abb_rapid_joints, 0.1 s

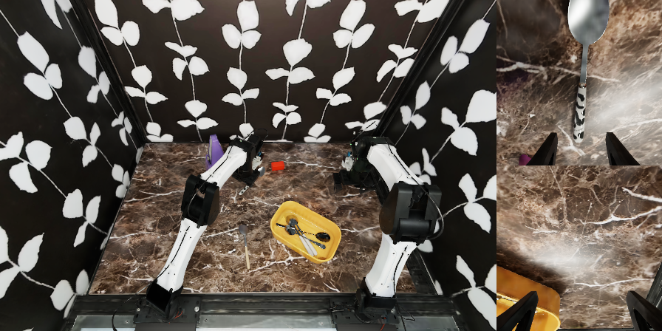R joints -3 114 99 -76 0 -3, 380 -325 124, -1 0 -100, -2 -100 0, 92. L joints -28 146 137 -74 -2 6, 464 66 54, 11 -4 -99, -56 -83 -3, 49. Camera -117 60 877, 63 0 -77, 0 -100 1
T_ROB_R: MoveAbsJ [-3.4,114.0,99.4,-75.5,-0.1,-2.7], vmax, fine, tool0;
T_ROB_R: g_MoveTo 91.8;
T_ROB_L: MoveAbsJ [-27.9,146.3,137.2,-73.8,-2.0,6.2], vmax, fine, tool0;
T_ROB_L: g_MoveTo 48.6;

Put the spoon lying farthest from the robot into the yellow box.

T_ROB_L: MoveAbsJ [-27.2,146.5,133.0,-67.1,-1.2,10.8], vmax, fine, tool0;
T_ROB_L: g_MoveTo 49.9;
